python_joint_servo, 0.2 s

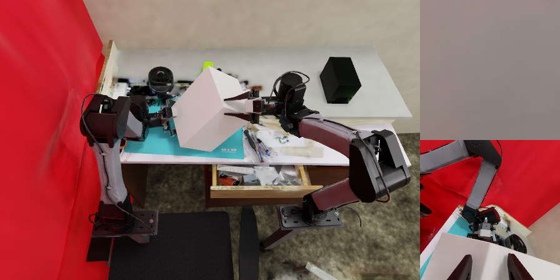R joints 21 81 46 28 -67 -47, 274 -35 259, 3 100 -4, 78 0 62, 38. L joints -6 124 48 55 71 43, 383 112 58, 19 -97 -13, -92 -13 -37, 92. Camera -191 45 861, 50 -3 -86, -4 -100 1
right.servo_j([0.362, 1.419, 0.797, 0.482, -1.165, -0.820])
right.gripper.move(0.038)
left.servo_j([-0.112, 2.157, 0.839, 0.954, 1.243, 0.744])
left.gripper.move(0.092)

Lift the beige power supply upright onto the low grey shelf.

right.servo_j([0.357, 1.421, 0.803, 0.377, -1.169, -0.885])
right.gripper.move(0.037)
left.servo_j([-0.115, 2.145, 0.832, 0.981, 1.243, 0.751])
left.gripper.move(0.091)
